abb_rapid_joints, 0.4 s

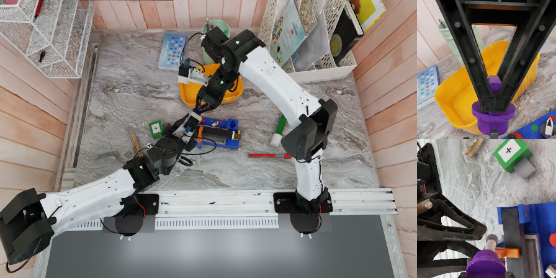R joints 38 124 127 -85 -39 -25, 276 51 195, -33 56 -76, 81 -24 -53, 27. L joints -56 60 21 23 -30 12, 253 78 168, 88 -41 -25, -47 -81 -34, 26. Camera -18 20 808, 30 1 -95, -1 -100 -1
T_ROB_R: MoveAbsJ [38.5,124.2,126.9,-85.4,-39.1,-24.7], vmax, fine, tool0;
T_ROB_R: g_MoveTo 27.4;
T_ROB_L: MoveAbsJ [-55.9,60.4,20.7,23.5,-30.2,12.0], vmax, fine, tool0;
T_ROB_L: g_MoveTo 26.2;

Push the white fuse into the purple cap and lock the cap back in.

T_ROB_R: MoveAbsJ [38.1,124.0,127.9,-86.1,-38.6,-24.9], vmax, fine, tool0;
T_ROB_R: g_MoveTo 16.8;
T_ROB_L: MoveAbsJ [-56.1,59.9,20.2,19.7,-31.0,11.8], vmax, fine, tool0;
T_ROB_L: g_MoveTo 26.8;
